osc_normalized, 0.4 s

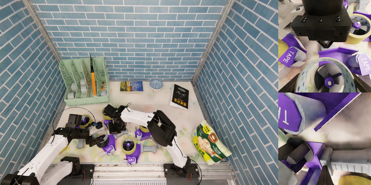R 208 101 54, -13 29 -95, 24 -92 -32, 0. L 184 176 100, 25 -68 -69, -94 -33 -1, 80. Camera -124 -48 880, 64 -1 -77, -1 -100 1

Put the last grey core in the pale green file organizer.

[0.000, 0.000, 0.000, -0.001, 0.000, 0.000, 1.00, -0.002, -0.001, 0.013, 0.000, 0.000, 0.000, -0.53]
